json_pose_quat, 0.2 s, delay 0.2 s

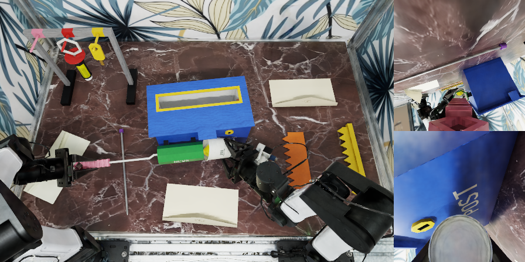R 283 -69 85, 76 60 -26, -44 17 -88, 59. L 236 315 92, 30 -70 -64, 94 9 34, 22. Camera 3 1 867, 40 2 -92, 0 -100 -2
{"right": {"position": [0.283, -0.069, 0.085], "rotation": [0.591, -0.627, 0.486, -0.146], "gripper": 0.059}, "left": {"position": [0.236, 0.315, 0.092], "rotation": [0.397, 0.657, 0.624, -0.147], "gripper": 0.022}}

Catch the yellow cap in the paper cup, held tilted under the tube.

{"right": {"position": [0.281, -0.066, 0.086], "rotation": [0.594, -0.631, 0.479, -0.138], "gripper": 0.048}, "left": {"position": [0.232, 0.350, 0.095], "rotation": [0.401, 0.656, 0.623, -0.144], "gripper": 0.000}}
